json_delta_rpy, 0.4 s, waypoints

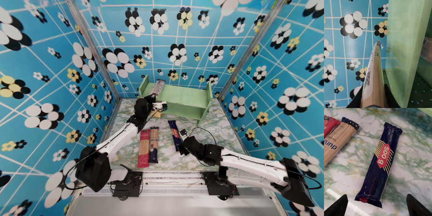R 194 -73 131, 61 31 -73, 49 -87 4, 87. L 442 127 332, 95 -29 -6, -6 1 -100, 25. Camera -45 66 794, 64 1 -77, 0 -100 -1

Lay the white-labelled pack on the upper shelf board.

{"right": {"position": {"x": 29.2, "y": 21.0, "z": -28.4}, "rotation": {"roll": 6.0, "pitch": -4.7, "yaw": -17.2}}, "left": {"position": {"x": 7.6, "y": 10.7, "z": -35.8}, "rotation": {"roll": -0.9, "pitch": -2.8, "yaw": 4.1}, "grip": 0.00}}
